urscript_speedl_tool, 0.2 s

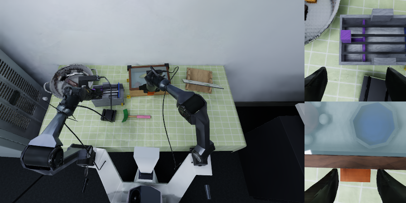R 10 847 519, -2 97 25, 99 -1 12, 44. L -310 756 433, -4 87 49, 100 -1 9, 69. Camera 938, 2 89 46, 100 -2 0

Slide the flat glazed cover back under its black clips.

speedl(in_tool([-0.018, 0.004, -0.015, 0.00, 0.00, 0.00]), a=5) # right
rq_move(143) # right
speedl(in_tool([0.000, 0.000, 0.000, 0.00, 0.00, 0.00]), a=5) # left
rq_move(78) # left
